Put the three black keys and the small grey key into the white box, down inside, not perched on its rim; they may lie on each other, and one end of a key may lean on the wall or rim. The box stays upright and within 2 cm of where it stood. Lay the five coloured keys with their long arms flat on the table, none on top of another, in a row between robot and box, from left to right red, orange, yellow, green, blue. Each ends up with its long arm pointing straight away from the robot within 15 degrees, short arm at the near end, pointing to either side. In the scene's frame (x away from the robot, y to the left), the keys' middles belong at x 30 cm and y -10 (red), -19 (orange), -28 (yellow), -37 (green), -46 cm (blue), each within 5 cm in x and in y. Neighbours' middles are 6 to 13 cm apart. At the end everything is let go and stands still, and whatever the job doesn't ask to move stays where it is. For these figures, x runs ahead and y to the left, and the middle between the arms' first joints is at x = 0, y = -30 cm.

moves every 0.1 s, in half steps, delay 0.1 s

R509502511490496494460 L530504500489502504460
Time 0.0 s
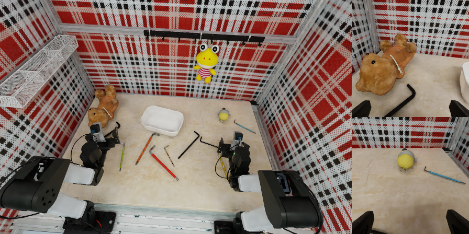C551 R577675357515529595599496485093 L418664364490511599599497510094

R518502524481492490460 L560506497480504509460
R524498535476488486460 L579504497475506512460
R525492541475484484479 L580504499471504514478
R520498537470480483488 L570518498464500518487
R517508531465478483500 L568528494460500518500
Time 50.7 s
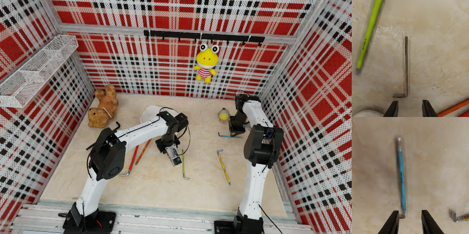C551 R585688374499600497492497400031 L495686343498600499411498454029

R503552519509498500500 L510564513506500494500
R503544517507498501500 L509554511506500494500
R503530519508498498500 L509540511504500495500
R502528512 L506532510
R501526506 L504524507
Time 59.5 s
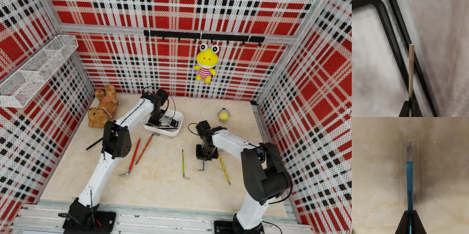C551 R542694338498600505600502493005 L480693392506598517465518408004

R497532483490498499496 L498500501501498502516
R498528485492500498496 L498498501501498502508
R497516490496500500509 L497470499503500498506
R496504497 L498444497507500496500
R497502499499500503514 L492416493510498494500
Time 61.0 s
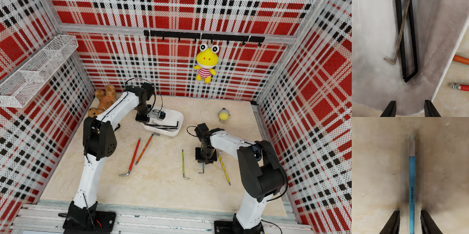C551 R542697335499600498600501494028 L462679387503599516490516402034

R534408516499492498500 L440452487500466488500
R540404514497488499500 L441458480497468490500
R561414512493484499505 L436458483499466489500
R575428507487478498505 L435458481497464490500
R580438504485474497500 L436458479497466490500
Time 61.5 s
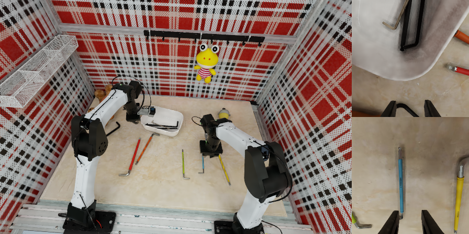C551 R548686339499600496600501498032 L449677385502599512512512402034

R583444504482470496500 L436458480498466492500
R583454502477468496500 L435460477498464492500
R582460500476468497500 L436460476496466493500
R558470493480476497500 L431460474496462493500
R532478484485482497500 L424460474496460493500
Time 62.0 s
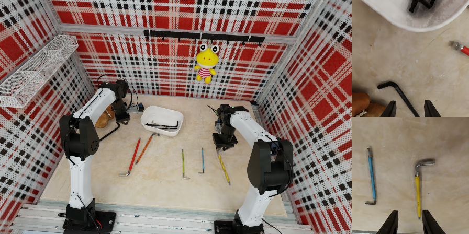C551 R563677344500599489599501511033 L434676383500600508535507407034

R513484482489488497500 L438460475497466495500
R506488485493492499500 L437460473497466495500
R505488493496494497500 L442460473498468497500
R504488495 L443460475498468497500
R503490498 L459460479501476497500
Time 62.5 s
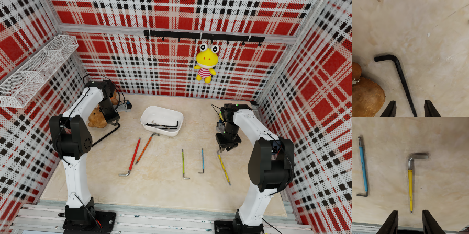C551 R566676342501599484599502517033 L420676380500600502556502417034

R502492499 L467460482501480497500
L474458487503484498500
L473458488504484500500
L473458492504486500500
L474458494504488500500
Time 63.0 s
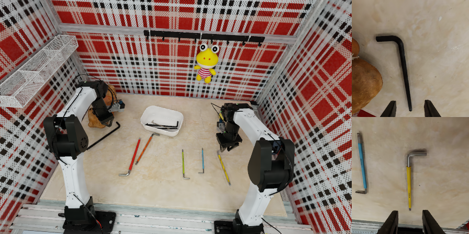C551 R567675342502599483598501518033 L413675377500600498566499425034

L476460495505488502500
L480468493504490500500
L481472490503490501500
L479472491503490501500
L484472493503494501500
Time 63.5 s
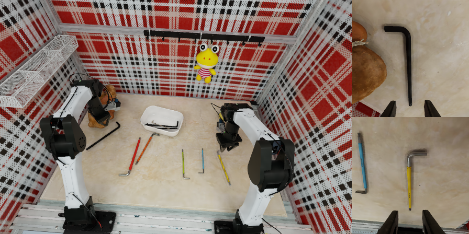C551 R566675342502599483598501518033 L409673377500600498571499430034

L490472494
L494472497
L496474497
L495474498
L495474498
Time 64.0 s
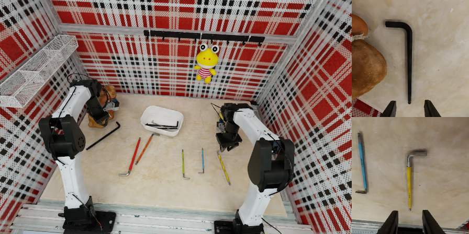C551 R566675342502599483598501518033 L408673376500600497573498431034

L495476498
L496478497
L497480499
L500484500
L500490500
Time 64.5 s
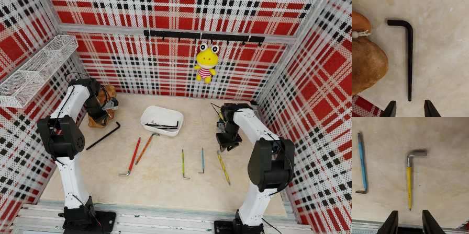C551 R566675342502599483598501518033 L407671376499600498573499432034

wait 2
L500506500
L500506500
L500506500
L500506500
L500506500
L500506500
L500506500
L500506500
R501530497 L500530500
R501560493 L500556500
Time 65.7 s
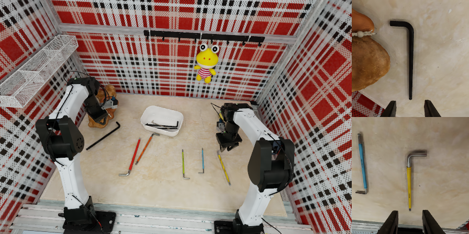C551 R566675342502599484598501518033 L407670376499600500573500432034

R499588487 L498572501
R500570488 L499546510
R501566497 L497544520510500501500
R500564500 L497556520512500500500
R501564493 L498560513507500501500
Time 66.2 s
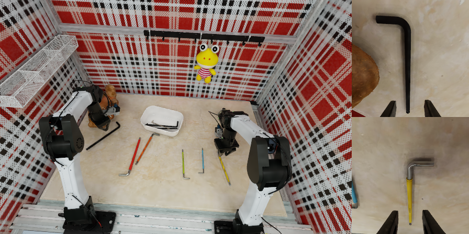C551 R566687341502599484598501518033 L408683374500600496573498432034

R500558491 L498558513507500501500
R500550496 L498554522510500501500
R500540496 L498554517507500501500
R501534493 L498552513
R501528490 L500544512
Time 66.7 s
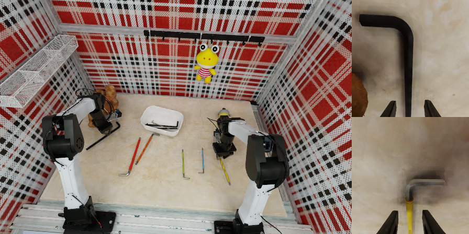C551 R566695341502599485598501518033 L407693375499600499573500432034

R500524488 L499542507
R501518486 L499540503
R501514486 L500540500
R502512483494500501494 L501536497
R502512483494500501494 L502532495
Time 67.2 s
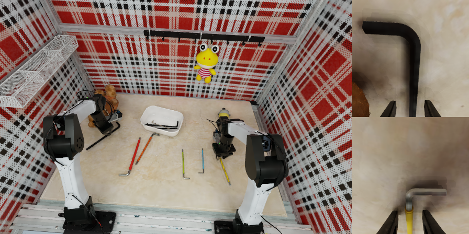C551 R566697342502599486598501518032 L407696376499600502573502432034

R502512483494500501493 L502528495496500500494
R501510486 L502528495495500498494
R502510487496500500487 L502526495495500498492
R502510487496500500489 L502524495
R503508489496500500488 L502522495496500500488
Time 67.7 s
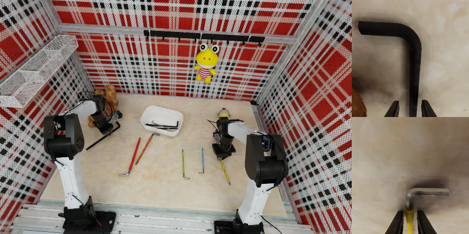C551 R566698341502599485598501518017 L407697376499600502573502432026

R501508490496500500493 L503516496496500500490
R502506492496500500490 L501508497497500499487
R502504492497500499492 L500506500498500501492
R502476492497500499493 L500504500498500501488
R501448490496500500493 L500502500498500501490
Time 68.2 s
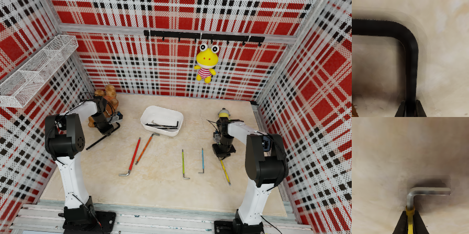C551 R566698341502599485598501518008 L407699376500600500573500432010

R501420490 L500490500498500501490
R501392497 L500476500498500501490
R499372507505500502493 L500464500
R501388506508500502493 L499464498
R502418499507500501493 L500436500
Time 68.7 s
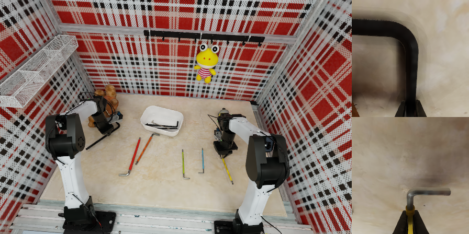C551 R566689340502598481598501518008 L407698375499600499573500432010

R501446493 L501414502
R498460497 L500402504
R499462503 L501418502
R501462506507500501493 L502422495
R501462506507500501493 L502424492
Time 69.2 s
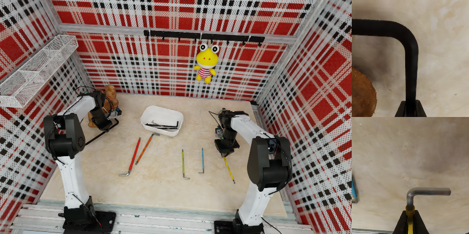C551 R567685339503598480598501518008 L407691376499600498573499432010

R500464509508500502493 L502420495
R499472507507500501493 L502422499507500501490
R499486503 L502426499507500501490
L502428499509500500490
L502430499509500500490
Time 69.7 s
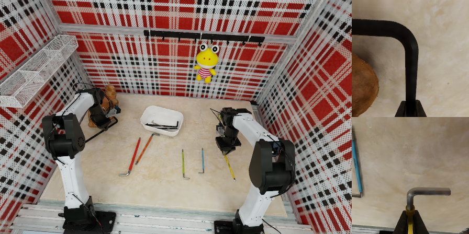C551 R567679339502599484598501518008 L407686376500600496573497432010

R501504502 L502430499510500501490
R499504503 L502426499510500501490
R499504503 L501430502510500501490
R499504503 L501436502510500501490
R499504503 L502442499510500501490
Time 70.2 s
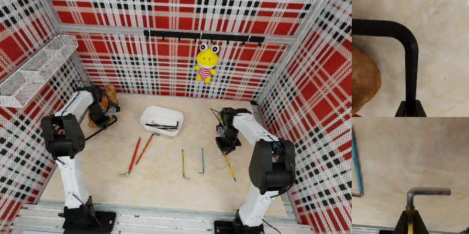C551 R567679339502599483598501518008 L407682376500600495573497432010

R499504503 L502448499510500501490
R499504503 L502448499510500501490
R501504502 L502448499510500501490
R501504502 L503450501510500501490
R500504500 L502456503510500501490
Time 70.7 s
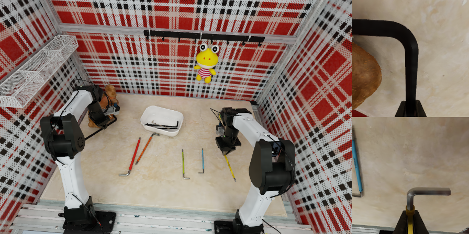C551 R566679339502599484598501518008 L407680375499600496573498432010

R498504501 L500474504507500501490
R500504500 L501496502
L500510500
L500512500
L500512500
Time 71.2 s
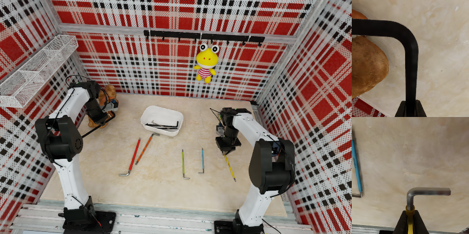C551 R566680340502599483598501518008 L407674376499600501573501432010

L500512500
L500512500
L500512500
L500510500
L500510500
L500510500
L502510499497542499490
L502510499498584501490
L502510499497618502490
L502508499497636502490
L522484502502610499490
L542462506509580495490
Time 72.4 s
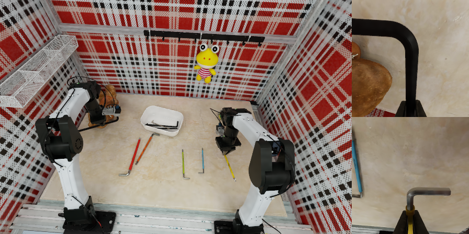C551 R566680340502599484598501518008 L407675376499600501532501405010

L562440509511556491490
L579424511517544489490
L585414510519538485490
L584414504519532485490
L589418503518532483490
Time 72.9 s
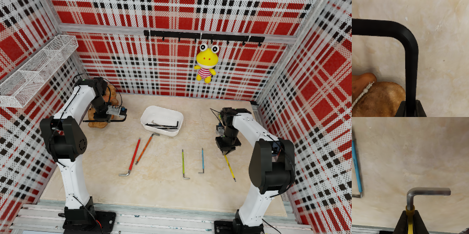C551 R566680340502599484598501518008 L417670378503600505500505400010

L594422505518532483490
L600432506517534481490
R489502497501490502493 L603448504515536482490
R481502495502478503493 L603464504514536481490
R474504494502470503493 L602476507513534482490
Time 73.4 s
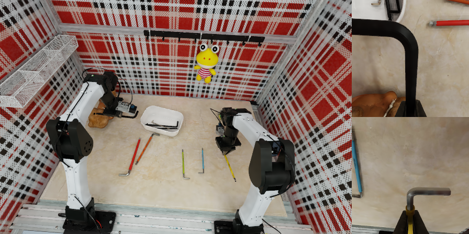C551 R566680340502599484598501520008 L434662380511599511481513403010

R467502491503466505493 L604482513513534482490
R466500492505464504493 L605488520515534482490
R468498492505464504493 L606498521515534482490
R469492494507464505493 L607504520513534482490
R469488494509462504493 L607504520513534482490
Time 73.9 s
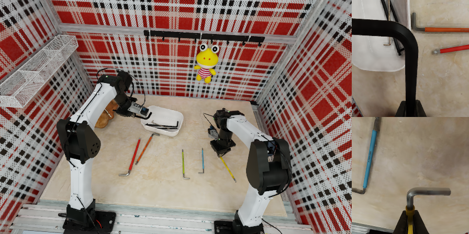C551 R561683338503598483592504539008 L452662381520597513464520409010

R469488494509462504493 L607502523514534481490
R468486495510460506493 L608500522515534482490
R469484497512460505493 L608496522517534481490
R470484496511464503493 L601494522517532481490
R467484493511458503493 L597496517515532482490
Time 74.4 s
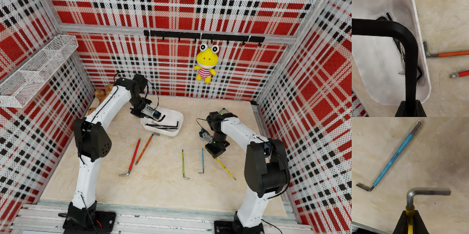C551 R554684337504599485580506560008 L470665384528595513449527418010

R462486494511454503493 L592498518515530482490
R459488493511448503493 L585508517512528484490
R458488494511446503493 L578518514510526485490
R460486495511444503493 L560532510505520488490
R460486495511444503493 L545542507500514491490
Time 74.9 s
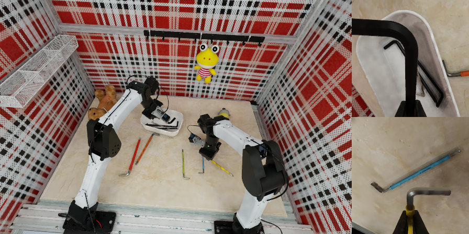C551 R546685335505599488558507581008 L484670386534593513439533428010

R460486495511444503493 L532548508497510495490
R459486493510444501493 L525558504495508496490
R459486493510444501493 L523556504495508496490
R459486493510446501493 L522550502495508496490
R460488495510446501493 L522536502499506494490
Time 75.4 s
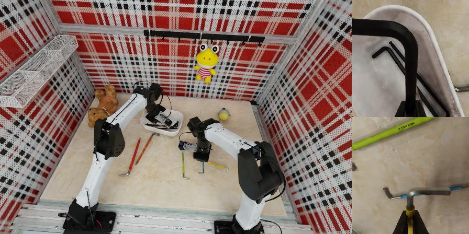C551 R537685333507599492527506596008 L486681387532594509436529428010

R460490495509446500493 L521528500499506494490
R460490495509444500493 L520516498501506493490
R459492493508444498493 L517504502502506492490
R459494496508444498493 L516502500501504493490
R459494496507444496493 L516498500501504493490
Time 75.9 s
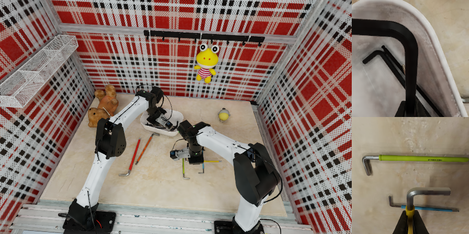C551 R528685331508600497492504600008 L486687387532594508435528429010

R471494502506460499493 L516496500501504493490
R472496504505464497493 L516496500501504493507
R474496507505466497493 L516496500501504493500
R469494506506466499493 L515496498501504493500
R475494505506474499493 L513498499502504495500
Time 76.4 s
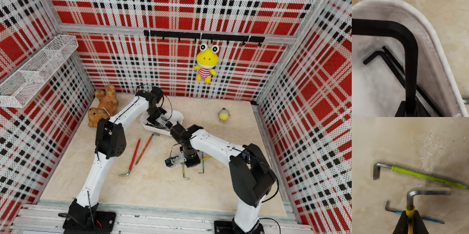C551 R523686330510599500467503594008 L487687387533594507436528429010

R479492507506478499493 L511498499501504497514
R482492508506480499493 L506500499499502498508
R477492508504478500493
R475494505504476500493 L497504499
R475494505503476498493 L494510497
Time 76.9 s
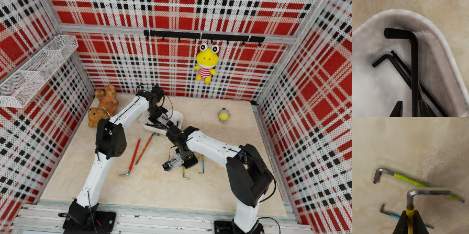C551 R519686329510599502454503589008 L489685388537593509436532431019

R482494505503484498493 L494510497
R490492506504490500493 L494508497
R497492506504496500493 L494506497
R497490506 L494504497
R497490506 L495504498
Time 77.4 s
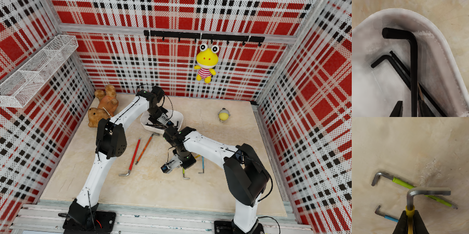C551 R517686329511599503447503585008 L489686387537593508435532431019

R496490505 L495504498
R496492505 L496504500
R496492505
R497492504
R497494502
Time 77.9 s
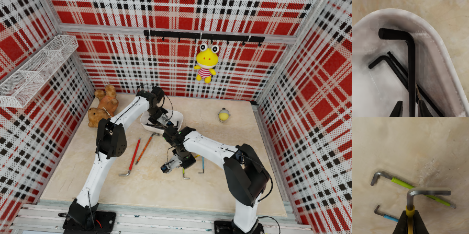C551 R517686329511599503447503585008 L489686387536593507435530430019

hold
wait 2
R486498496502484499493 L498496501503500501509
R471500493501468497493 L500494500502500499509
R461502492500454496493 L495470498502500499506
R458508491499448494493 L489444497
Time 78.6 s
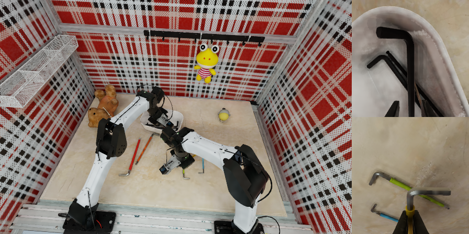C551 R514685329510599507440501580008 L489687387535593507435530430027

R467516491497452490493 L473424485502494499500
R474522490496456489493 L458416473502488499500
R477520492496462489493 L446416464500484500500
R480516493498462488493 L436418460500476500500
R480516493498462488493 L434426459502468499500
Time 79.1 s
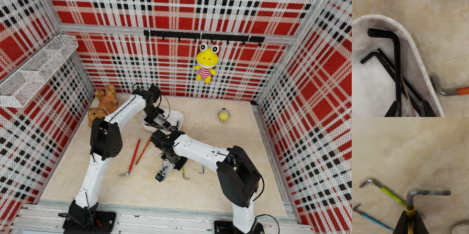C551 R505685328510599510420502559008 L483680381533594504437525427027

R483516491496464489493 L434448455498466501500
R483518489495464487493 L433460457498464501500
R483518489495464487493 L435464461498462501500
R483518489495464487493 L435466461499464503500
R484526488495464487493 L434464459501462502500
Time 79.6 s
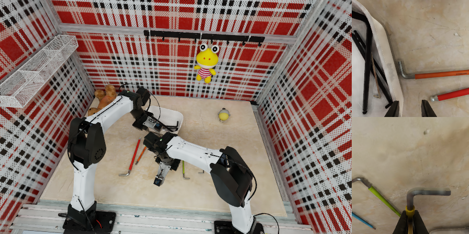C551 R499685327510599513408504540008 L469677370528596502451516414027

R485534490497464486493 L433462457501462502500
R488540491496466484493 L435466456501462502500
R493548495498476488493 L435466456502462503500
R496550500498484492493 L433470453500462504500
R499550503499492494493 L434472452500464504500
